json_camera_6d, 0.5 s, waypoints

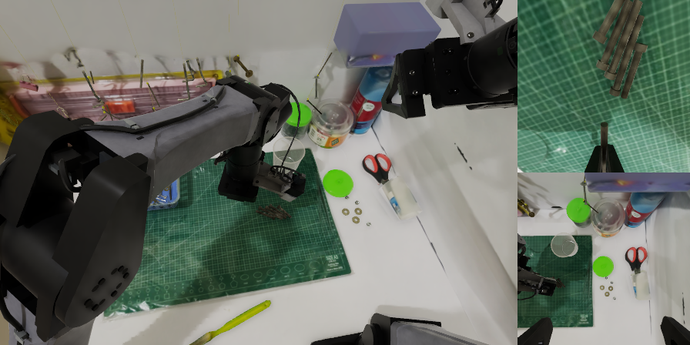R 209 -96 364, -12 4 99, 99 -12 12, 92. L -36 43 581, -8 53 84, -19 82 -54, 5. Camera 558, 6 -52 -85
{"right": {"position": [0.209, -0.096, 0.364], "rotation": [-0.119, -0.992, 0.026, 0.986, -0.115, 0.120], "gripper": 0.092}, "left": {"position": [-0.036, 0.043, 0.581], "rotation": [0.978, 0.204, -0.032, -0.189, 0.823, -0.536], "gripper": 0.005}}

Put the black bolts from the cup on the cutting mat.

{"right": {"position": [0.209, -0.096, 0.364], "rotation": [-0.119, -0.993, 0.026, 0.986, -0.115, 0.120], "gripper": 0.092}, "left": {"position": [-0.035, 0.037, 0.577], "rotation": [0.978, 0.205, -0.042, -0.196, 0.832, -0.519], "gripper": 0.000}}
